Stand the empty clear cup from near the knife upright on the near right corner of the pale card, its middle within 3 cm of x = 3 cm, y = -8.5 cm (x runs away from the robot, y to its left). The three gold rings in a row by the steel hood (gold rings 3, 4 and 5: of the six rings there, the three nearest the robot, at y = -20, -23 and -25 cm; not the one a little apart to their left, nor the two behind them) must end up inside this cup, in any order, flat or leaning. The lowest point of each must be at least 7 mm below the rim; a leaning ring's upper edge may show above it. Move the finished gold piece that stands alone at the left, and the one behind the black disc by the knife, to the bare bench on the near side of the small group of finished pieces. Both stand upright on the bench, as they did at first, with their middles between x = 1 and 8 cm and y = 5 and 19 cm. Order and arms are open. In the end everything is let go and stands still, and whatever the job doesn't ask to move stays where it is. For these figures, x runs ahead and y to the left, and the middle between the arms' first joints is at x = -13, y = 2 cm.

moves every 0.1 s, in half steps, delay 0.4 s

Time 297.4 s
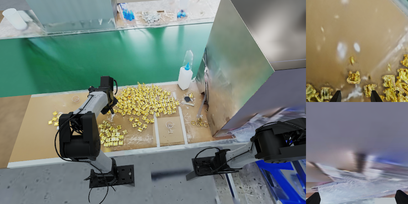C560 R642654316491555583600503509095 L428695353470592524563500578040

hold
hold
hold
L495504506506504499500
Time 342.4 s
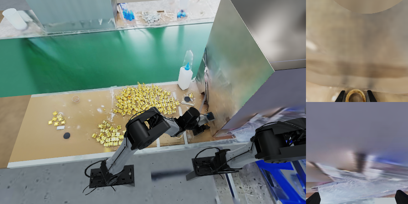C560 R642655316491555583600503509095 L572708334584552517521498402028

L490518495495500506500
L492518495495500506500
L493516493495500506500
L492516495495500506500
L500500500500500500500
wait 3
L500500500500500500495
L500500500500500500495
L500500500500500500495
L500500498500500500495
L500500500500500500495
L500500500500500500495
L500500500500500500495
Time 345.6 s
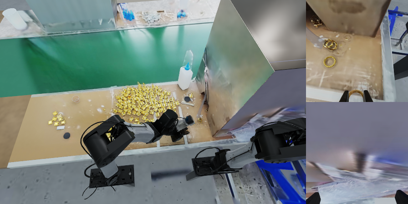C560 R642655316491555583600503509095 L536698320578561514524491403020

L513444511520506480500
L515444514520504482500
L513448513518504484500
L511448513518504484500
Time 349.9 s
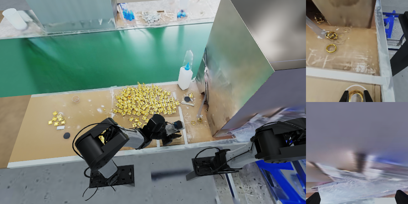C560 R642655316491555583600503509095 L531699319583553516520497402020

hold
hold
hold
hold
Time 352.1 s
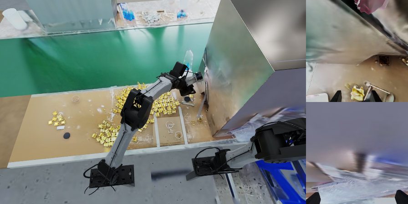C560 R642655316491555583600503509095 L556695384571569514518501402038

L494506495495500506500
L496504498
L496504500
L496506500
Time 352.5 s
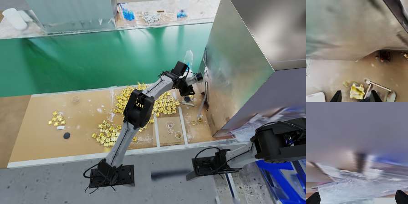C560 R642655316491555583600503509095 L555697383569571511517498402038

L498504500
L498504500
hold
hold
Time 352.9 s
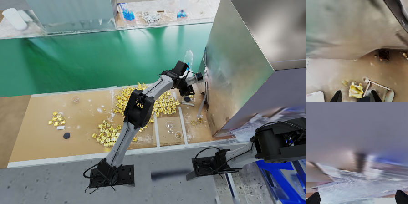C560 R642655316491555583600503509095 L555697383568573510517497402038

hold
L510504503507500495500
L519510506513500491500
L518520504509500493500
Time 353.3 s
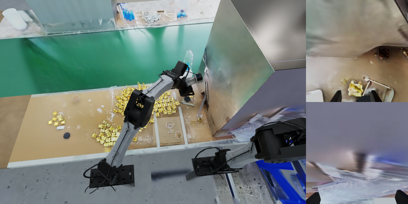C560 R642655316491555583600503509095 L555698383567573509517497402038

L516518500507500495500
L514514501504500496500
L511526495500500500500
L507534493
L503542490494500503500
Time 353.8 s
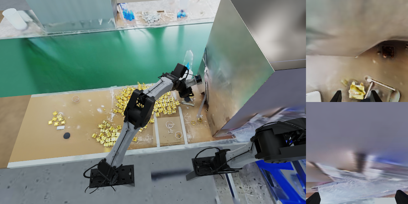C560 R642655316491555583600503509095 L555701384568572512518499402038

L503538490494500503500
L503534488494500501500
L505522488
L507512491
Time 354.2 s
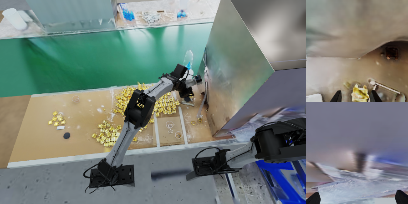C560 R642655316491555583600503509095 L555703384568572512518500402038

L507508491
L507508491
L507508491
L509508491
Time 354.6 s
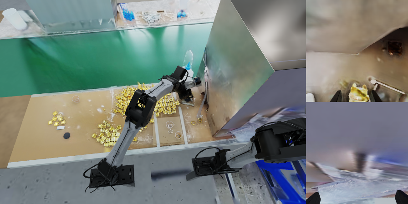C560 R642655316491555583600503509095 L555707384567573511518498402038

L507506493
L505504494
L505504494
L503504494
L503502494
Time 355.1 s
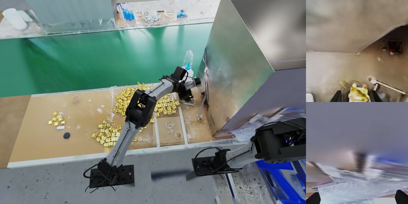C560 R642655316491555583600503509095 L555707384568573511518498402038

L502500496
hold
hold
hold
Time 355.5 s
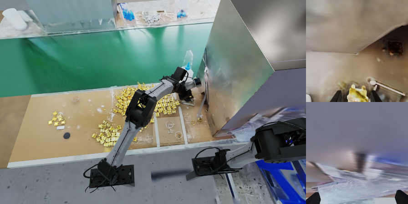C560 R642655316491555583600503509095 L555708383568573511518498402038

hold
L500498500500500500475
L500498500500500500475
L500498500500500500486
L500498500500500500494
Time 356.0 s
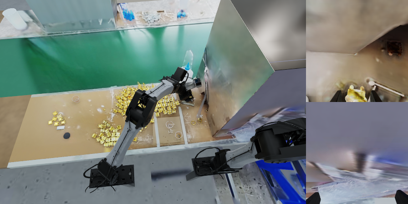C560 R642655316491555583600503509095 L556708383568573511518497402038

L500498500500500500494
L500498500500500500494
L500498500500500500504
hold
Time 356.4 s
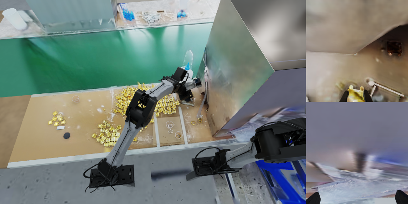C560 R642655316491555583600503509095 L556708383568573510518497402020

L502478502502500498500
L504456504504500496500
L496412498
L491368493
L452364457
L419362427509500495500
L390390398511502493500
L383418405515502492500
L380446415517500490500
L380462415517500492500
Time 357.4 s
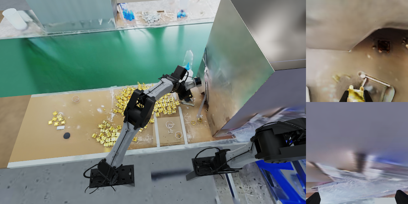C560 R642655316491555583600503509095 L549700374565576506518493402020

L385462411517502490500
L389456412519504490500
L389456412519506490500
L387462407517506492500
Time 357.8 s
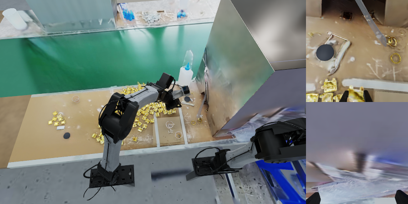C560 R642655316491555583600503509095 L528696354564576506520491402020

L384472399515506494500
L381480389511506495500
L395516394506508497500
L408550404504510498500
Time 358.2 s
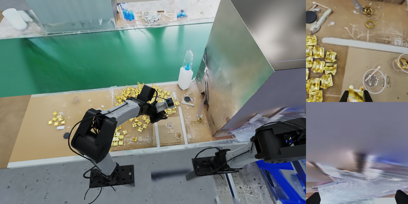C560 R642655316491555583600503509095 L509693338566574509520493402020

L445576432502510500500
L474580459502510500500
L497550490510510497500
L503530508515508496500
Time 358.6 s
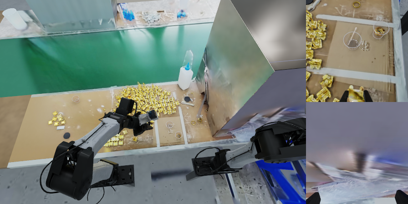C560 R642655316491555583600503509095 L490694323568573513522496403020

L505516513517506496500
L505514511513504495500
L502508504508504497500
L502502502506504497500
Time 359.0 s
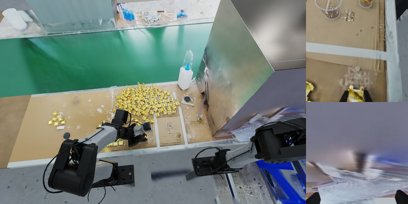C560 R642655316491555583600503509095 L487706316566574507520492402020

L498500500506502499500
hold
L498500496
L496500496
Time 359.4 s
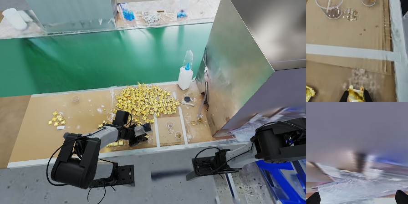C560 R642655316491555583600503509095 L487708318568573510519496402020

L496500496
L496500496
L496500496
L496500498
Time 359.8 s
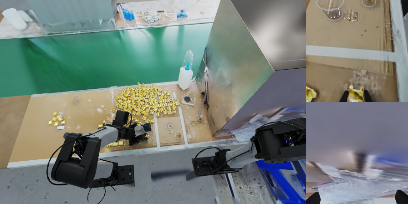C560 R642655316491555583600503509095 L488708318568572510518497402020

hold
hold
hold
hold
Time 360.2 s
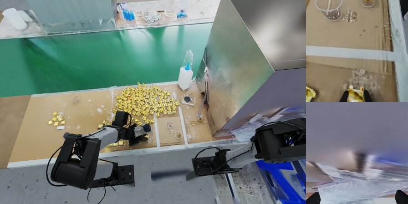C560 R642655316491555583600503509095 L488708318569572511518498402020

L500500500500500502521
L500500500500500500521
L500500502500500500513
L502498504
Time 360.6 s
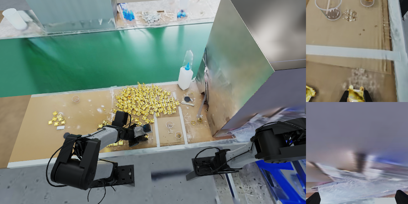C560 R642655316491555583600503509095 L487708317568572510518497402020

L502498504
L502498504
L502482504
L502464504
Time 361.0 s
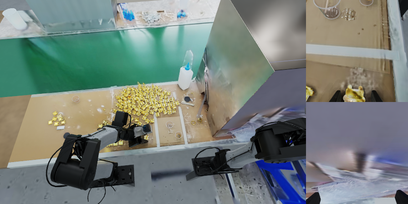C560 R642655316491555583600503509095 L487708317568572510518497402040

L499426508
L495398510
L470382513495488506500
L447380510489476511500
L418396511480462516500
L402412514478456520500
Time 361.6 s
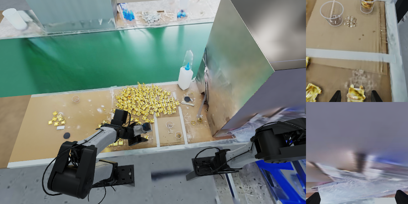C560 R642655316491555583600503509095 L487698319569571513518501402040

L402434510476458520500
L413446507476462520500
L440464500480474514500
L458478498483482510500
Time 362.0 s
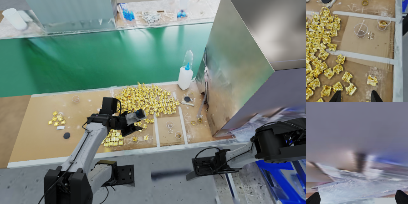C560 R642655316491555583600503509095 L476678327562574526536503407040

L477494493485490506500
L488498495490494503500
L494500497494496501500
hold
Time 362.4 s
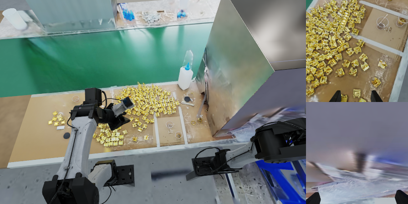C560 R642655316491555583600503509095 L464669329551580531551501414040

L498498504
L498498504
L498496504
L498498504
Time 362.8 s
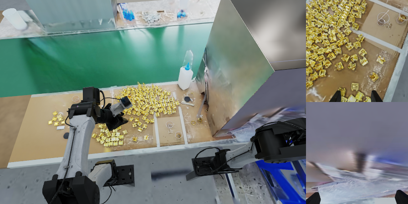C560 R642655316491555583600503509095 L463669328549582529552499415040

hold
hold
hold
hold
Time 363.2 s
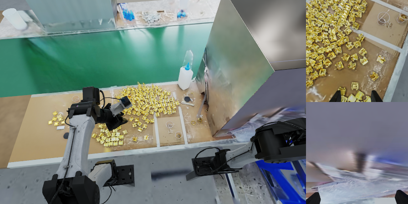C560 R642655316491555583600503509095 L463669329549582529553499415040

hold
hold
hold
hold
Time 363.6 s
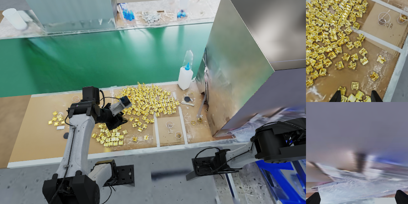C560 R642655316491555583600503509095 L462669329549582529553498415040

hold
hold
hold
hold
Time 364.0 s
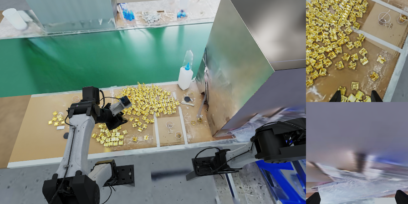C560 R642655316491555583600503509095 L462669329549582529553498415040

hold
hold
hold
hold
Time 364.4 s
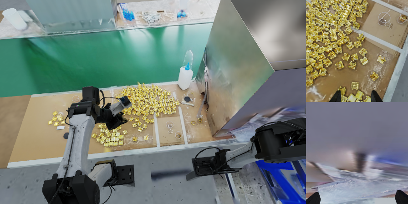C560 R642655316491555583600503509095 L462669329549582529553498415040

done
